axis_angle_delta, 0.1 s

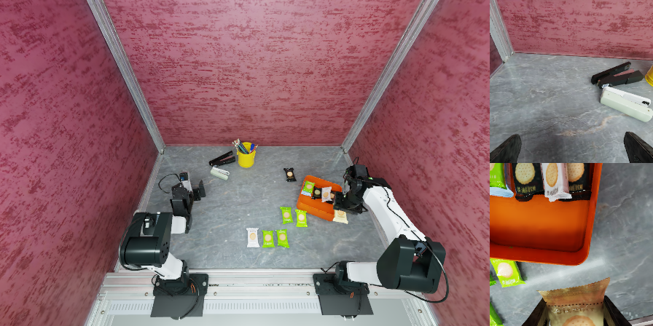R 255 -339 134, 17 -5 -98, -31 -95 -1, 42. L 397 315 115, 96 5 -28, 7 -100 5, 92. Camera -131 74 893, 64 -1 -77, -1 -100 1

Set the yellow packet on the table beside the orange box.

right position: -2.6 0.1 -4.4; rotation: 0.00 0.27 0.96 6.2; gripper: 4.0
left position: 0.0 0.0 0.0; gripper: 9.2
